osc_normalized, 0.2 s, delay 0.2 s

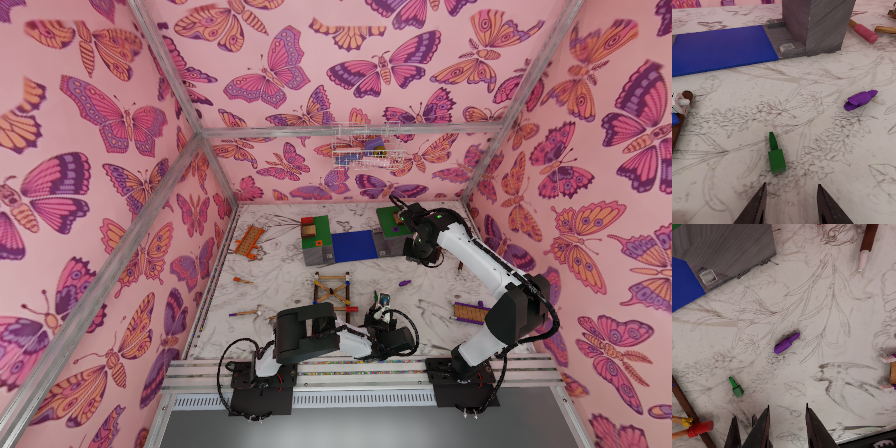R 300 -192 174, 16 -6 -99, -34 -94 0, 24. L 196 -79 41, 88 -19 -43, -21 -98 0, 33. Camera -121 73 886, 64 0 -77, -2 -100 -1

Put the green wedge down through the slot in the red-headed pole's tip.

[0.005, -0.001, 0.001, -0.001, -0.004, 0.002, 0.46, 0.000, 0.004, -0.002, 0.008, -0.003, 0.008, 0.26]
